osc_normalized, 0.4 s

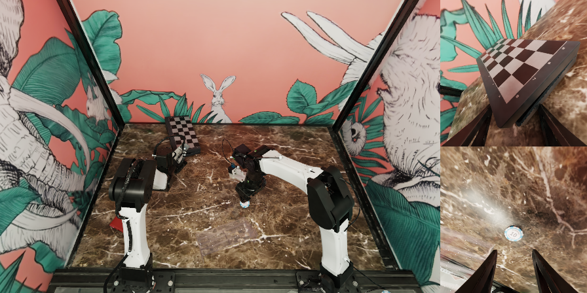R 294 -56 60, -8 7 -99, 65 -75 -11, 55. L 523 262 32, 90 -6 -44, -32 -77 -55, 71. Camera -124 67 878, 64 -1 -77, 0 -100 2

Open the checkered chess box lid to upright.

[0.000, 0.000, 0.000, 0.000, 0.000, 0.000, -0.18, -0.063, 0.022, 0.017, -0.025, 0.006, 0.007, -0.52]
